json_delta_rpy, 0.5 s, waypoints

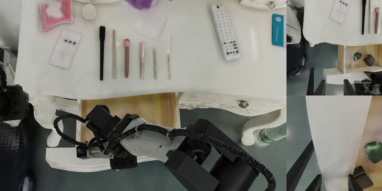R 159 -45 -30, 2 -1 -100, 100 7 2, 38. L 247 188 174, 46 -24 -86, 0 -96 28, 25. Camera -4 4 895, 34 -12 -93, -3 -99 11

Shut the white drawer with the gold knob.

{"right": {"position": {"x": 17.5, "y": 4.4, "z": -20.5}, "rotation": {"roll": 1.2, "pitch": 3.4, "yaw": 2.0}}, "left": {"position": {"x": 1.6, "y": -0.3, "z": 2.2}, "rotation": {"roll": 0.0, "pitch": -0.9, "yaw": 0.0}, "grip": 0.26}}
